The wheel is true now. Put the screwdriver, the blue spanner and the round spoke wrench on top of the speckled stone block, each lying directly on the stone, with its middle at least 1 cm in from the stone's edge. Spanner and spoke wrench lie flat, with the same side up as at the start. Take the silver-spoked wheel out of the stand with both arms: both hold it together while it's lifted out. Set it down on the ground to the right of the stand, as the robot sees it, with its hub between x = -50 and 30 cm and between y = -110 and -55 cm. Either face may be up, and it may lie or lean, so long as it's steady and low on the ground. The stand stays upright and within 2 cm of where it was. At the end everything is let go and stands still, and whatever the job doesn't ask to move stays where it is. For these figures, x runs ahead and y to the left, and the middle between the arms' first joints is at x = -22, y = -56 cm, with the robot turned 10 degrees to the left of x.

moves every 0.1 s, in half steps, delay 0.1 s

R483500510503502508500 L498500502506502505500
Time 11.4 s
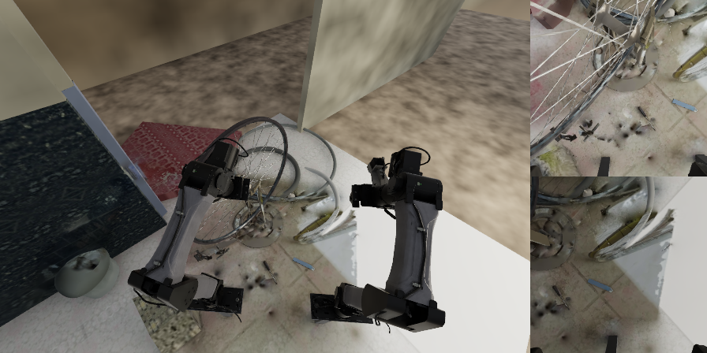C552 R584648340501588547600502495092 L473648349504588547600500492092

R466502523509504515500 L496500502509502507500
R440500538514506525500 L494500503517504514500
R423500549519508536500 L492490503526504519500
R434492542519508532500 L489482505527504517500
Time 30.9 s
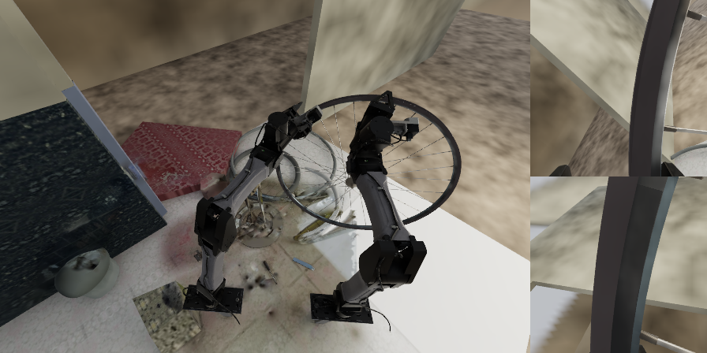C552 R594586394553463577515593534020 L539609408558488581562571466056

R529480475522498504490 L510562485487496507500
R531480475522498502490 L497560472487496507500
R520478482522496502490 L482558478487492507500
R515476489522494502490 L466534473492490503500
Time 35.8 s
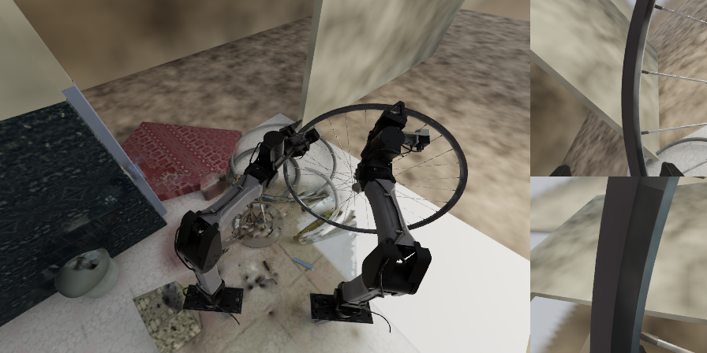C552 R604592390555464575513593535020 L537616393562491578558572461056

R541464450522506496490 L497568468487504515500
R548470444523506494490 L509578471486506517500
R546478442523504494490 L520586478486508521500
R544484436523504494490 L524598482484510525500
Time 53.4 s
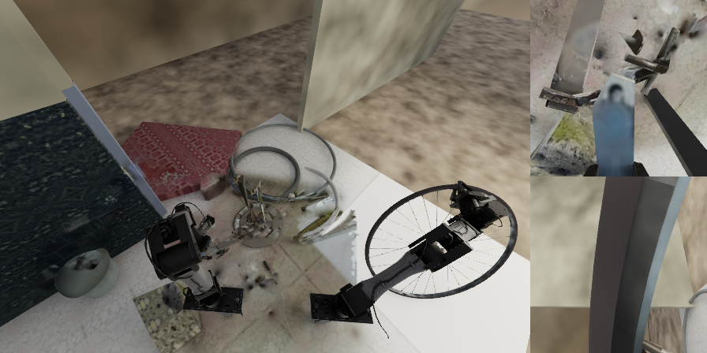C552 R706681382521499598501600501020 L433729328511599498592489462021

R457528526485478507490 L409524461505476513490
R455528524485476507490 L412530457503476512490
R453528524485476509490 L414532455503476512490
R452530523485476509490 L414532451503476514490
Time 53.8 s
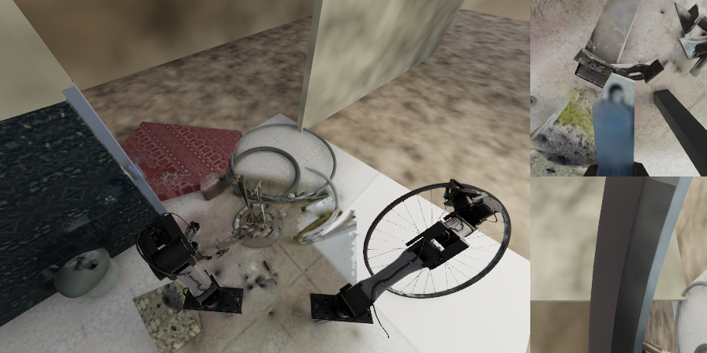C552 R702683386517502598502600497020 L421733322510599501597491477021

R452530523485476507490 L416532450503474514490
R452532521485476507490 L419534448503474514490
R452534519485478507490 L419536446503474514490
R450534519485478507490 L421536444501476514490
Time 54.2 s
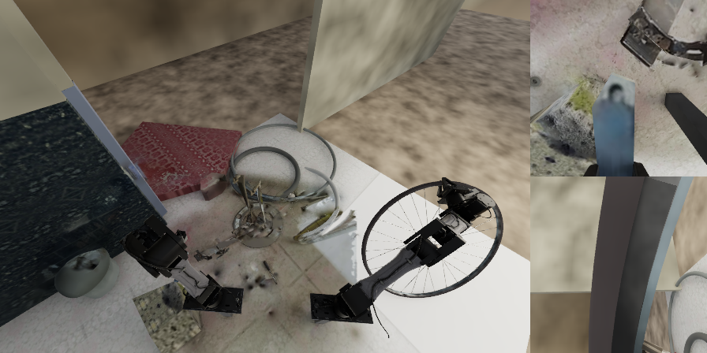C552 R698686391512506599503600494020 L410739314508600504600493493021

R448536517485478507490 L421536442500476516490
R446536517485478507490 L419534442502476518490
R444538517485476507490 L415532442502474518490
R442540514485476507490 L413530441502474520490
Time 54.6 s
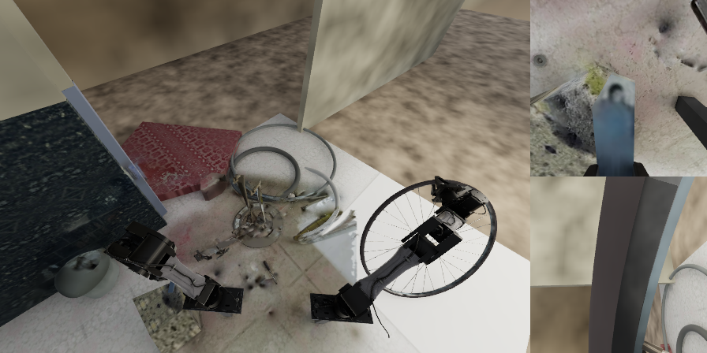C552 R693689394509509599504599491020 L401746305506600506599494509021

R443540512485476507490 L409530441502474520490
R443540510487476507490 L405526445504474522490
R441542508487478507490 L403528442504474522490
R441542506485478507490 L407530441504474522490
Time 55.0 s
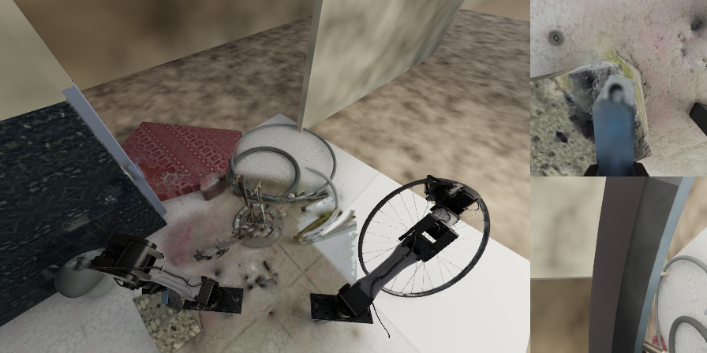C552 R688692398504512599505599487020 L393753296502600508597497524021

R441542504485478507490 L411530439504474520490
R446540499485478507490 L417536440506476521490
R450538495485480507490 L421542442506478521490
R453536491485482507490 L427542447504480520490
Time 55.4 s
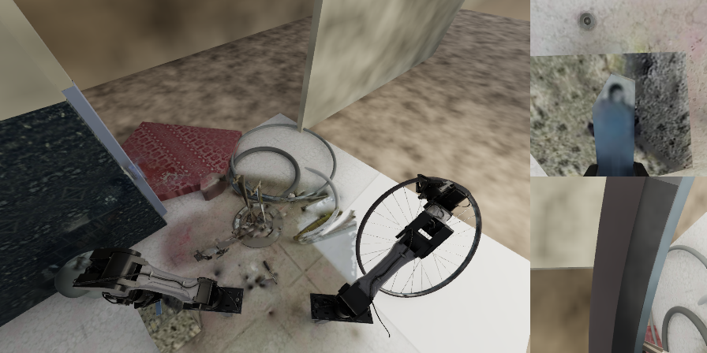C552 R682696403499516599507599485020 L384761286496600509593500538021

R461532486487484507490 L439526462504486518490
R466530483487484507490 L448524475502492518490
R472526479487486507490 L455524484502494516490
R476522476487488507490 L461530484501496514490
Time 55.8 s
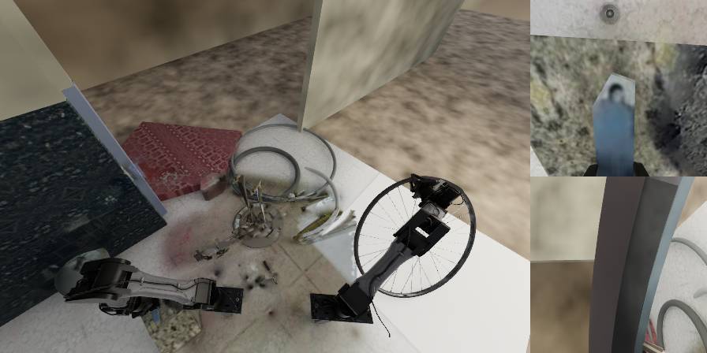C552 R678698406496518598508598483020 L380768282492599510590503544021

R476522476487488507490 L466526483501496512490
R476524474487488507490 L464518482501496514490
R479522472487488507490 L463512484501496514490
R481520470489488507490 L467510487501496514490
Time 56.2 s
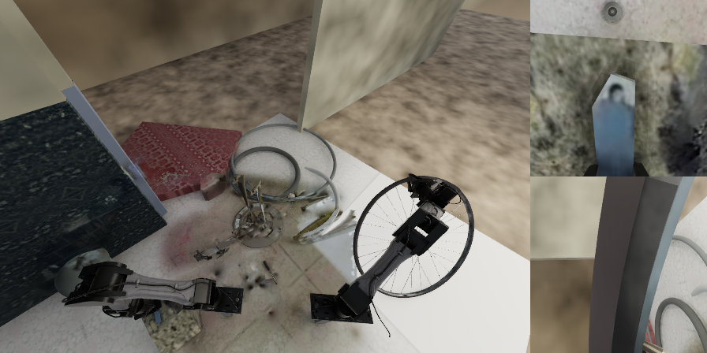C552 R676700407495519598508598482020 L379773281491599511589503545021

R483518468489488507490 L469508489499496512490
R485518468489488507490 L471510489499498510490
R485518468489488507490 L471510487499496510490
R485518468489488507490 L473512489499498510490
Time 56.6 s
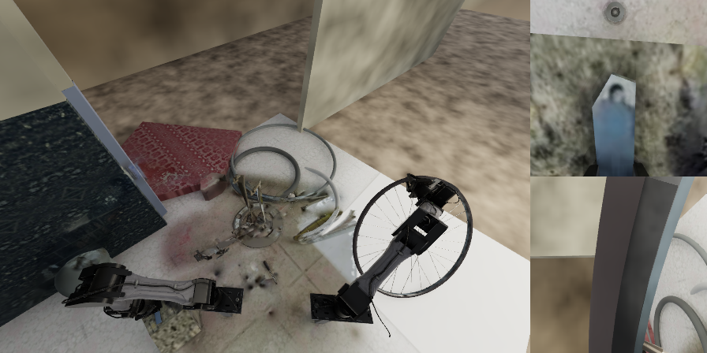C552 R675700407494519598509598482020 L379775281490599511589504546021

R485518468489488507490 L473510489499498510490
R485518466489488507490 L473510489499498510490
R485518466489488507490 L473510489499498510490
R485518466489490507490 L473510489499498510490
R485518466489490507490 L473510489499498510490
R487516467489490507490 L473510489499498510490
R491514465489490507490 L473510489499498510490
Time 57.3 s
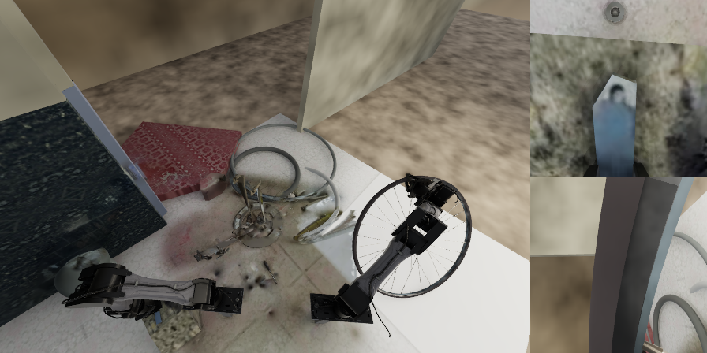C552 R673701408494519598509598481020 L379775281490599511589503546021

R496512463489490507490 L473510489499498510490
R496512463489492507490 L473510489499498510490
R487520467487490507490 L486504495499498506518
R477528472485488509490 L502498498500498502518
R460538478483486510490 L504496500500500500516
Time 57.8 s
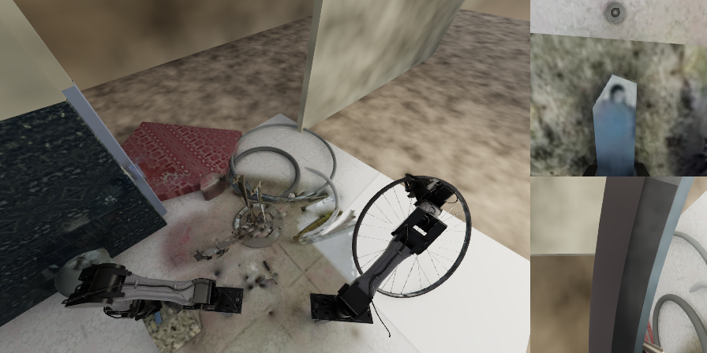C552 R673701408493520598509598481020 L378775280489599511589505546029

R445548483481482512490 L516496504
R433550489481480510490 L510478503502500498500
R429544491481480510490 L504458502502500500500
R433534491485480507490 L509430511500504500500
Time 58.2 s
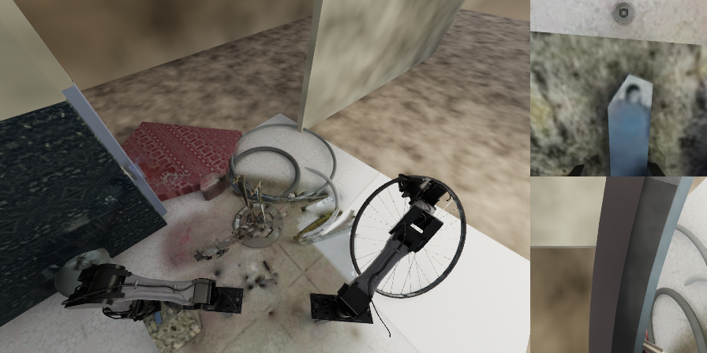C552 R667705411490523597511597479020 L378775280489599510589505546037

R439522488487482505490 L506404519498508504500
R447508487490484503490 L502392522497512506500
R447498487492484499490 L519406534496522502500
R447492491494482495490 L540424542492528495500
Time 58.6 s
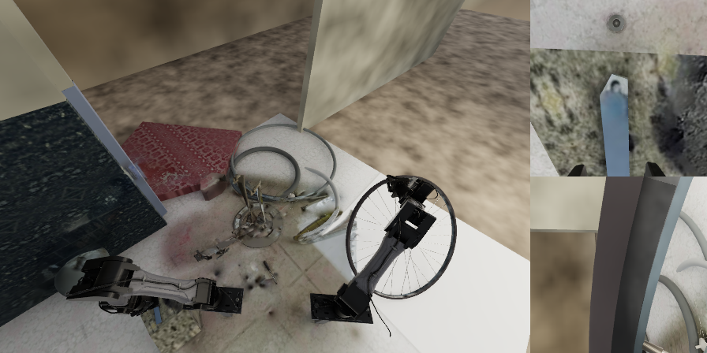C552 R656712414484527595514596476020 L378763283487599511591507542037

R453484491497482494490 L550444541493528493500
R445490491497482494490 L556450540491532493505
R433500489495478491490 L555452535488532495505
R437498488495480491490 L545458529488528497500
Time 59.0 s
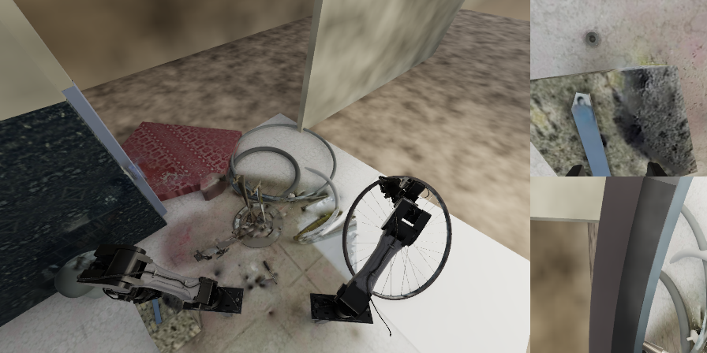C552 R649717416480530593518595473020 L385756292492599512596504526041

R437504486495478491490 L546460527488530499500
R440508480493480491490 L548462523486530499500
R448506479495480493490 L546464521486528499500
R446514475493480491490 L548462525488530499506
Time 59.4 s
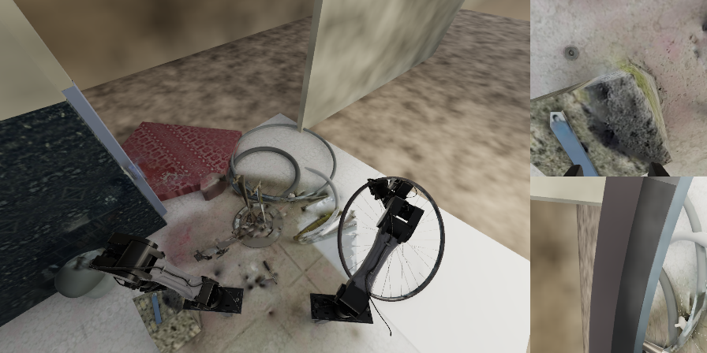C552 R638724417475535590523593470020 L392751300497599510600503509042

R446520473491482491490 L548462525488530501506
R450522473491482491490 L548464521488530501500
R449528471491482491490 L550464521488530501500
R451530469491484491490 L550464519488530501500
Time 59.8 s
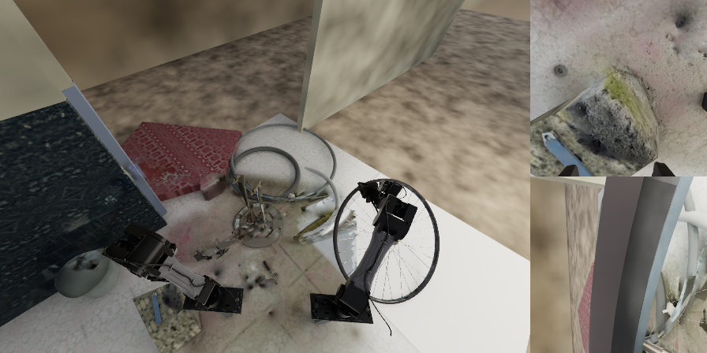C552 R628732417471540587528590468020 L399747307499600508600502491047

R455532469491486491490 L549466515488528501500
R453540467489484491490 L551466515490530501506
R451544467489484491490 L551466513490530501506
R455544465489486491490 L549468513490530501500
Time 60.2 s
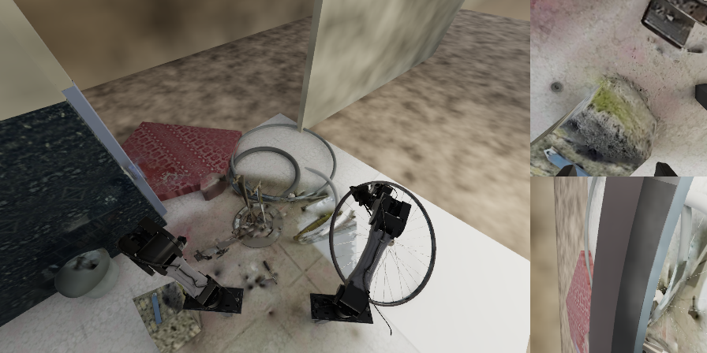C552 R619739415468545583533588466020 L407743313501600505597501474051

R451556463487486491490 L549466513490530501500
R448564461485484490490 L551466513490530503500
R452568459485484490490 L547466511492528503500
R450578457485484490490 L547464511492530503505
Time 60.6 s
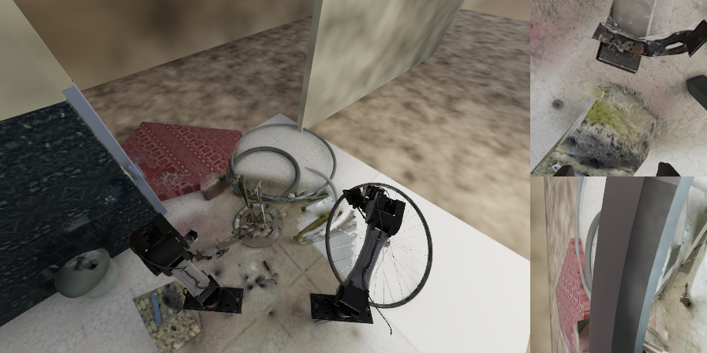C552 R610744413465548580538586465020 L415740319502600503590499457052

R448590453483484488490 L547466509492530503505
R453592449483486488490 L545468508491528505500
R451596443483484488490 L545466510493530505500
R452598439483484488490 L543464514493530507500
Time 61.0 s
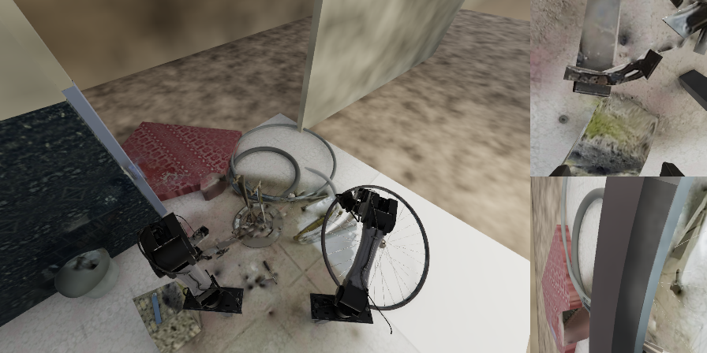C552 R602753411463553576544582464020 L423736323504600501581498442057

R457590442483486490490 L537464514495528508500
R456592439483486488490 L538462518497528508506
R454592439483484488490 L538458524499530508506
R461580444485486490490 L530460523499526508500
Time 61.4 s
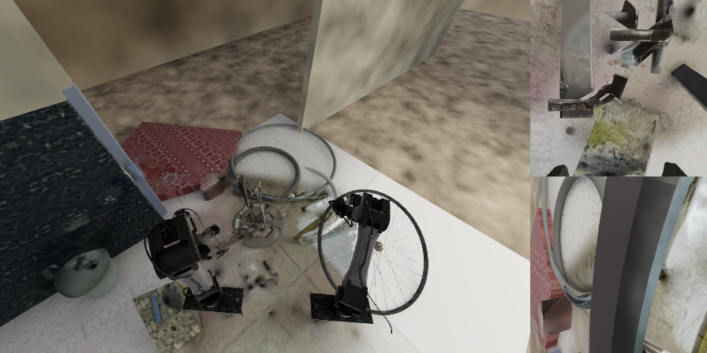C552 R595762406462558572549579462020 L431734325504600498571495430059

R460584440485486490490 L534462523499528508500
R458586436485484490490 L540462522499530510500
R467574443487486491490 L534466517501526510500
R464578438485486490490 L538466520503528508506
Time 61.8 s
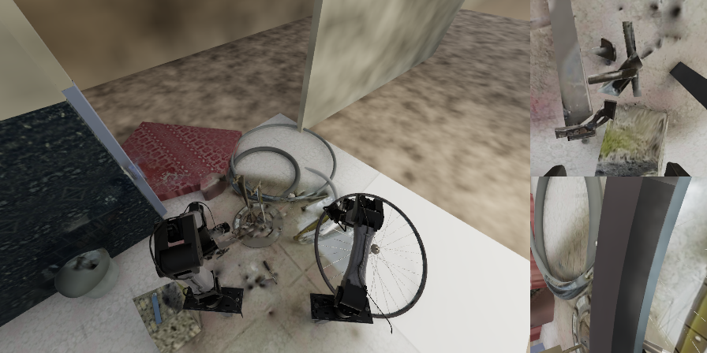C552 R588773402462563568555575462020 L441731330503600496554495416062

R460580434485484490490 L542466520503532508506
R469566443487486491490 L530468519503524508500
R468572441487486489490 L538472520503528508500
R468574439487484487490 L543476516503532508500
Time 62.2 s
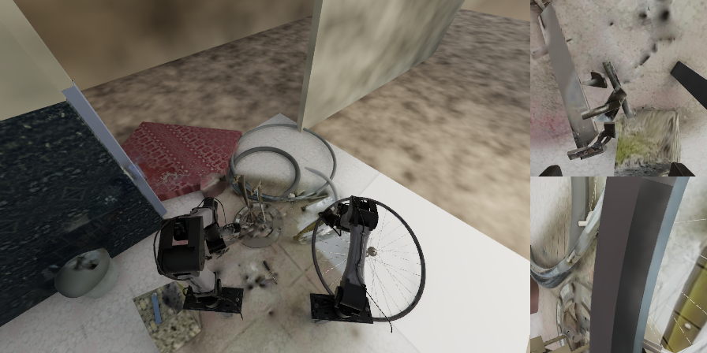C552 R582781397461566564558572462020 L450729333502600495539495408068

R472572441489486487490 L559484516503542508500
R474568441489484487490 L563490516501544508500
R481558448491486487490 L557502514501544508500
R488546455493488487490 L557512514501544510500
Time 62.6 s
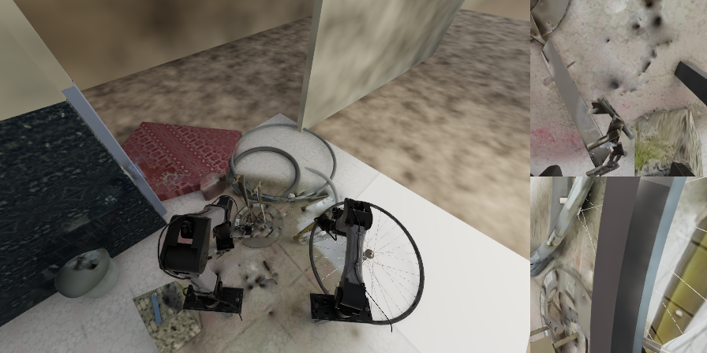C552 R577789392460569560562569462020 L461728334500600495517495402068

R496532463495490487490 L555522515503546508500
R499524468495490489490 L558528524507546507500
R503520472497490490490 L557536532512546505500
R503520472497490490490 L559542536514546505500
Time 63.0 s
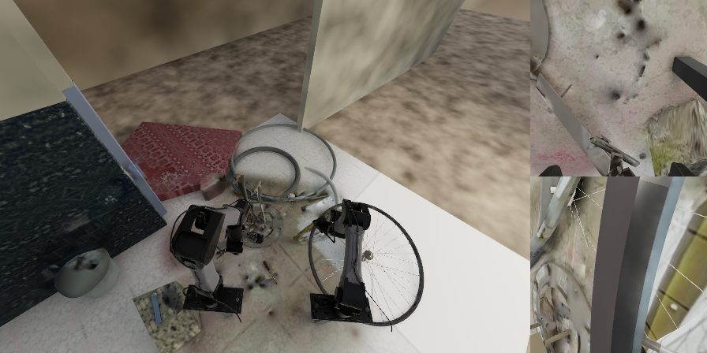C552 R575792390460570559563568462020 L470733332497599490495490401068

R503520472497490490490 L539528536514532503500
R503520472495490489490 L537534538516532504500
R503520472495490491490 L540542538516534504500
R503518472497490492490 L537540534516532504500
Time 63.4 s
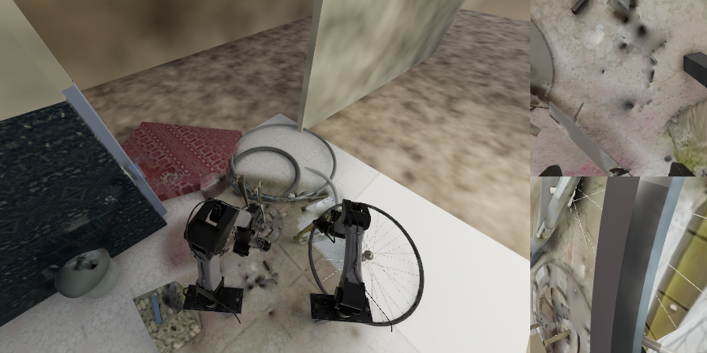C552 R576792391460570559563568462020 L478740333495599491476490404068

R503520472495490491490 L539548532514532501500
R503520472495490491490 L537552536516534502500
R503520472495490491490 L537552534516532502500
R503520472495490491490 L537558530516534502500
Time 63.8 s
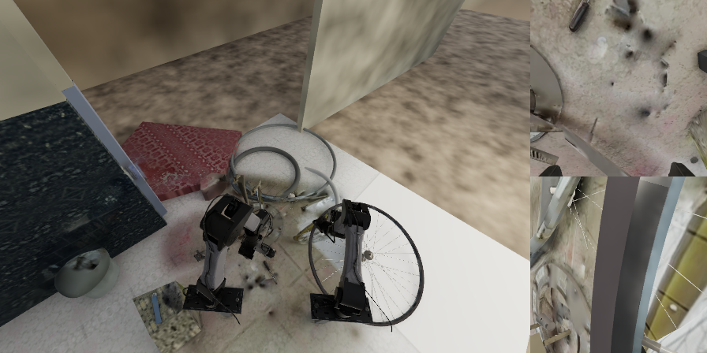C552 R576792391460570559563568462020 L484751332492599492457489410068

R503520472495490491490 L539560532518534500500
R503518472497490492490 L539560534516532500500
R503516474497490492490 L539566532516534500500
R502512478497490492490 L539568532518536500500
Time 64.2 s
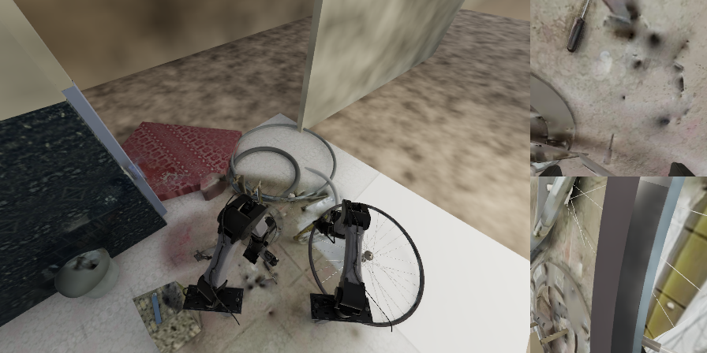C552 R575793390461571559563567462020 L489763332490599494443490419068

R504510482497492492490 L537566530518534500500
R504510484499492492490 L536568526518534500500
R504510484499492492490 L537568528518536498500
R504510484499492492490 L537566528518534498500
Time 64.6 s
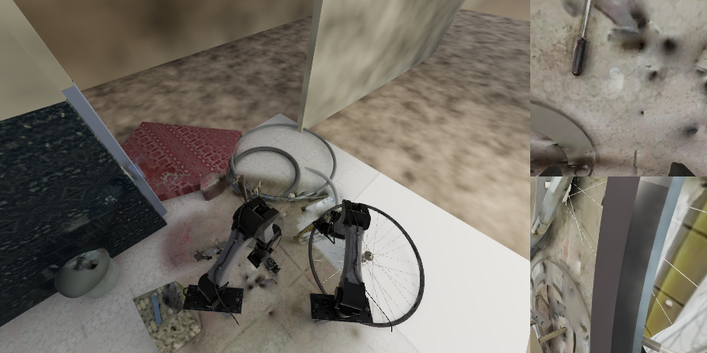C552 R575793389461571558564567462020 L494775331490599498430491429068

R504510484499492492490 L538570526516534498500
R504510484499492492490 L538572526516534498500
R503508486499492494490 L536574524516534498500
R505506490499494494490 L530574521516530498500
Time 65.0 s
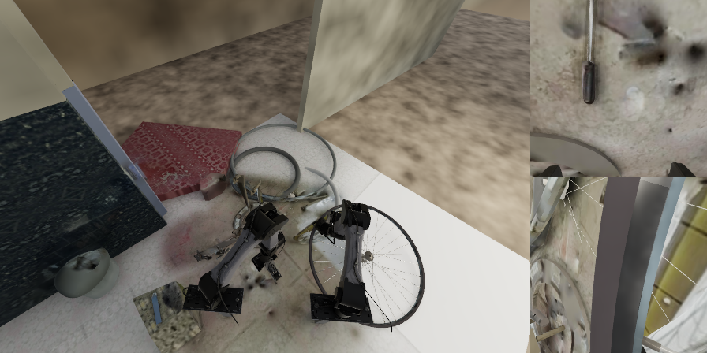C552 R575794388461572558564566462020 L499788331491600502419494442068

R505502494500494496490 L524566520516526500500
R504500498500494496490 L520558522516522500500
R502500498500494496490 L518546524514518499500
R500498498500494496490 L514530525514514499500
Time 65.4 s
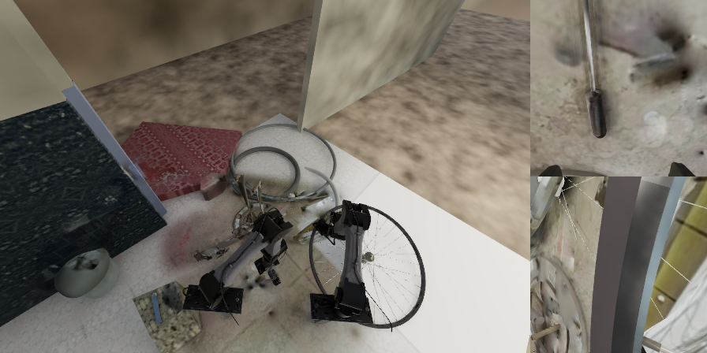C552 R576794387461572557565565462020 L502800330493600505412496453068

L510522525512510499500
L506518523510506501500
L502520520510504501500
L500518518510504503500
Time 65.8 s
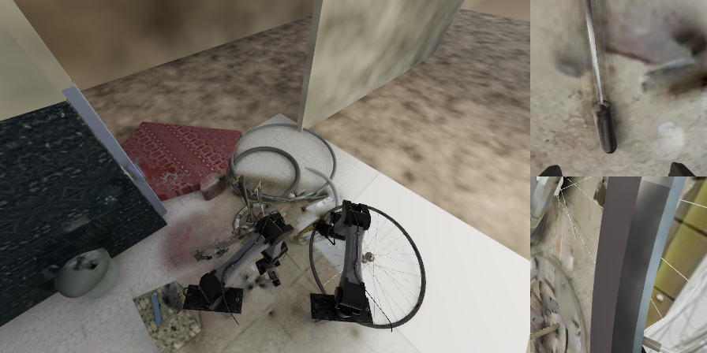C552 R576794387461573557566565462020 L503805331494600507410498457068

L498516516510504503500
L498514518510504503500
L500514518510504501500
L500512518508502503500
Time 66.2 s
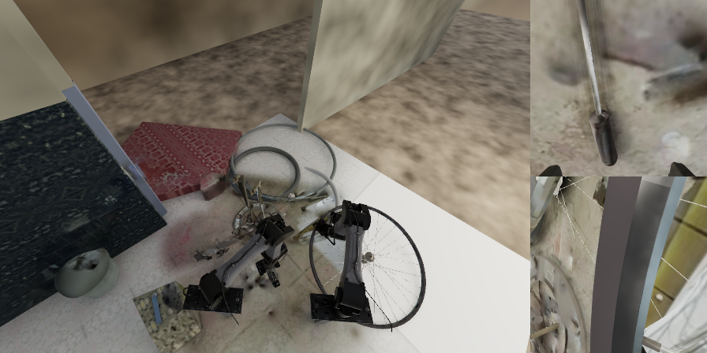C552 R576795387461573557566565462020 L503808331495600508409498458068

L500506518508502503500
L500500518508502503500
L496496516508502503500
L497496514508500503500
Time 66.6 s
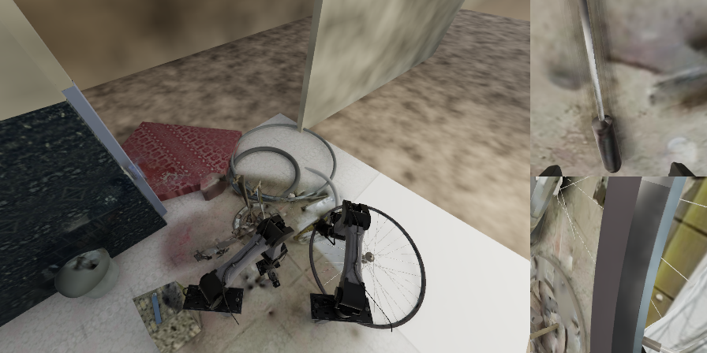C552 R576795387461573557566565462020 L504810331495600508409499459068

L497496514508500503500
L495496514508500503500
L495496514508500503500
L495496514508500505500
L495496514506500505500
L493496511506500505500
L495496512506500505500
L493496511506500505500
L495496512506500505500
L495496512506500505500
R500496502 L495496512506500505500
L493496511506500505500
L493496511506500505500
L495498512506500505500
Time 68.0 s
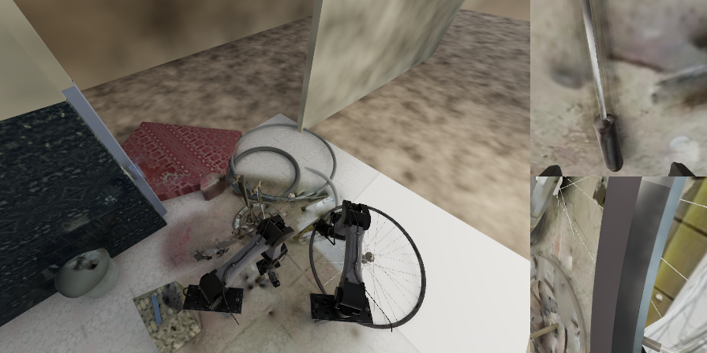C552 R576795387461573556566565462020 L504810331495600509409499459068

L495498510506500503500
L495498510506500503500
R500496502 L495498510
L495498510
L495498510
R500496502 L495498510
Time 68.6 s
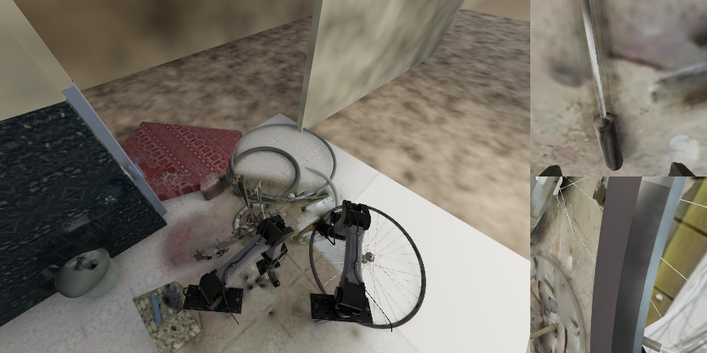C552 R576795387461573556566565462020 L504810332495599509409499459068

R500496502 L497498508
R500496502 L497498506
L498498504
hold
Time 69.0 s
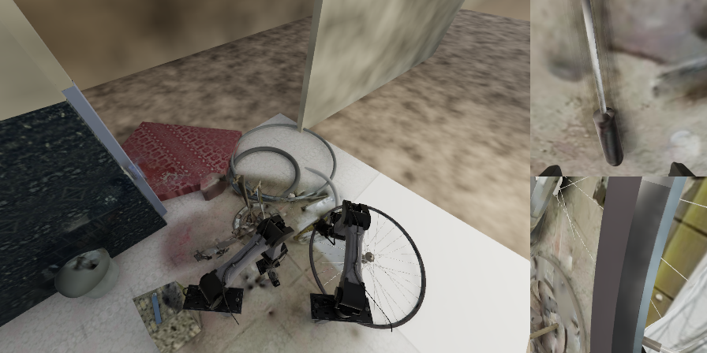C552 R576795387461573556566565462020 L504810333494599511409499459068

R500496502
L502504502500496500500
R500496502 L506508503500490500500
L506510503500488500500
R500496502 L506514503500486500500
L504516500498486502500
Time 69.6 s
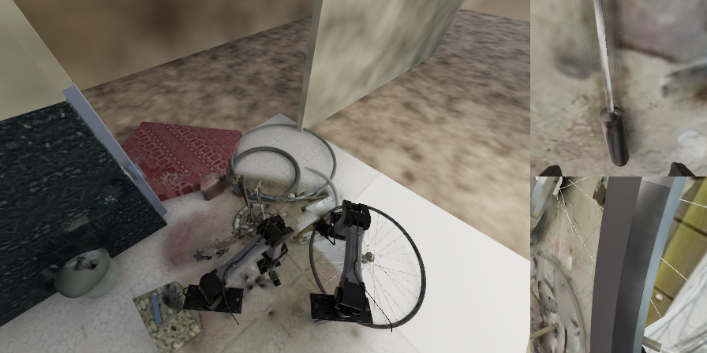C552 R576795387461573556566565462020 L505810334495599512409500458068

L500516496498486504500
R500496502 L498518496496486504500
R500496502 L495518491496488504500
R500496502 L493518489495490506500
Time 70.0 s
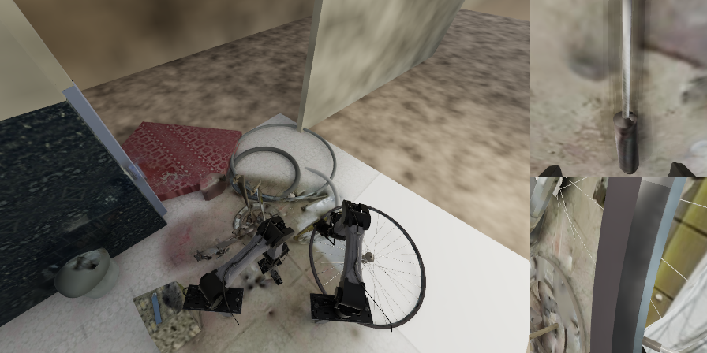C552 R576795387461573556566565462020 L506813335495599513411502454068

R500496502 L491518489495490506500
R500496502 L493518491495492506500
R500496502 L493516491496494504500
R500496502 L493518491496494504500
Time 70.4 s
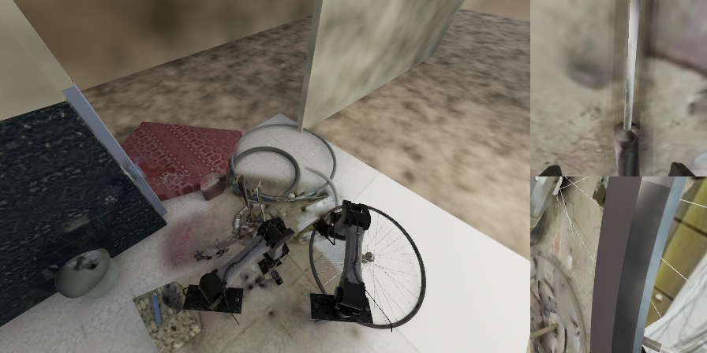C552 R576795387461573556566565462020 L506815335494599513412501452068

R500496502 L491518491496494504500
R500496502 L493518493496494504500
R500496502 L492518495496496504500
R500496502 L492518495496496504500
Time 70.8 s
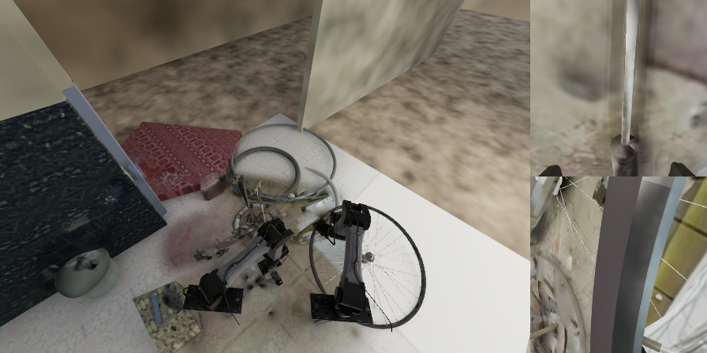C552 R576795387461573556566565462020 L506818335494599513412501452068

R500496502 L492516495496496504500
R500496502 L487516489495496506500
L483516486493496505500
R500496502 L483516484493496505500
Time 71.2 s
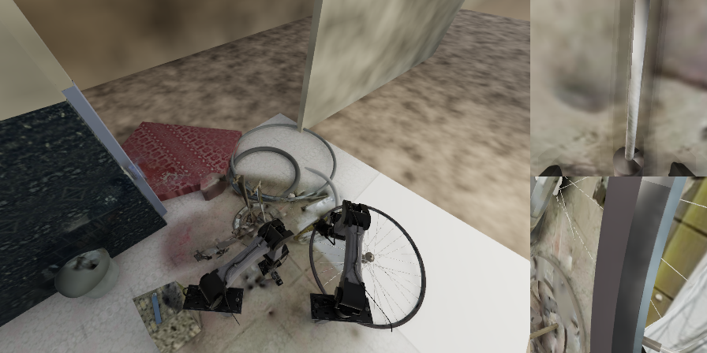C552 R576795387461573556566565462020 L506819335494599513412501452068

R500496502 L500500500500500500500
R500496502
R500496502 L500498500
R500496502 L498496500
R500496502 L500494500
R500496502 L502494500
R500496502 L504490502
R500496502 L504490502
R498500498498498500490 L504494502500498500460
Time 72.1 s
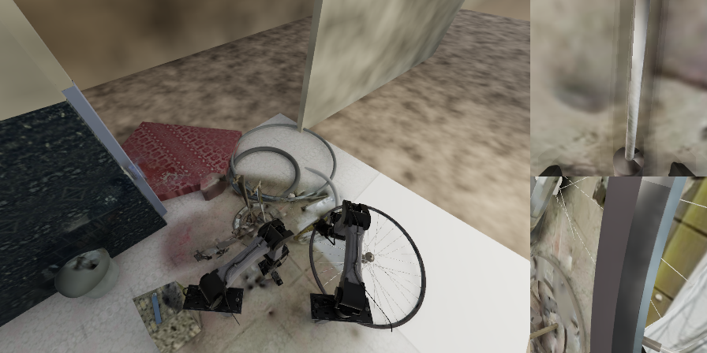C552 R576795387461573556566565462020 L506819335494599513412501452068

R495502491496500504490 L504496502500498500460
R492508483489504507490 L504496502500498500460
R489514473485506511490 L500498500500498500471
R485516468483508512490 L500498500500498500481
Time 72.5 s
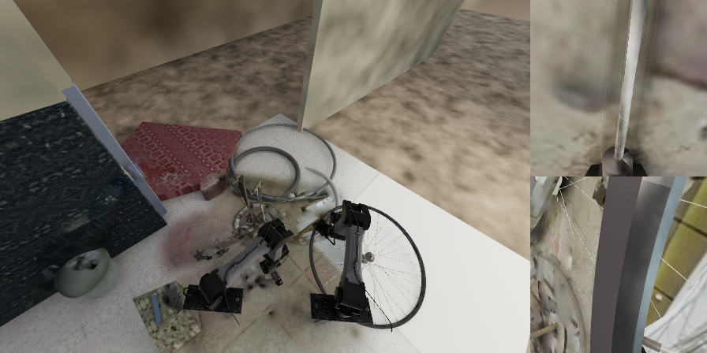C552 R576795387461573556566565462020 L506819335494599513412501452018

R484518462478510516490 L500498500500498500484
R484518462478510516490 L500500500500498500484
R483518464478510516490 L500500500500498500484
R483518464478510516490 L509480507500498498490
R483518464478510516490 L519462514502498496490
R483518464478510516490 L518434520502494496490
R483518464478510516490 L521406528505490494490
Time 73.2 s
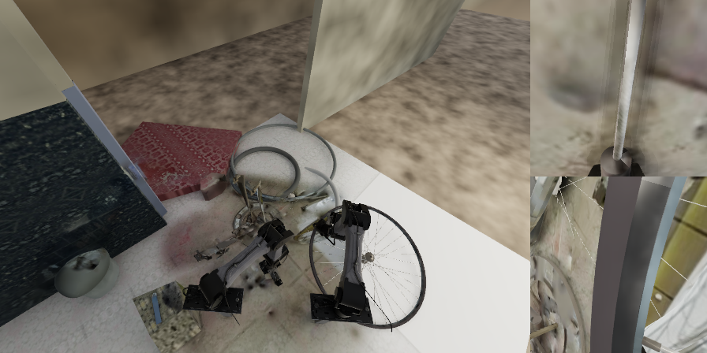C552 R576795387461573556566565462020 L505819335493599512412500452016

R483518464478510516490 L525388537505488494490
R485518464478510516490 L517384536505482494490
R483518464478510516490 L501390530502478498490
R483518464478510516490 L484396523498474502490
